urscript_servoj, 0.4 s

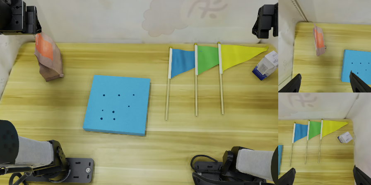R joints -13 77 99 -83 -5 -11, 279 -296 315, 49 -2 -87, -1 -100 1, 92. L joints 13 82 99 -84 6 10, 292 304 291, 41 0 -91, 4 -100 1, 78. Camera -83 -1 720, 44 3 -90, 3 -100 -2
servoj([-0.2315, 1.3480, 1.7284, -1.4546, -0.0926, -0.1982]) # right
rq_move(0) # right
servoj([0.2338, 1.4305, 1.7257, -1.4617, 0.1013, 0.1789]) # left
rq_move(39) # left

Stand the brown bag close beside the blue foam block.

servoj([0.2310, 1.7998, 1.8387, -1.4718, 0.0394, 0.1182]) # left
rq_move(117) # left
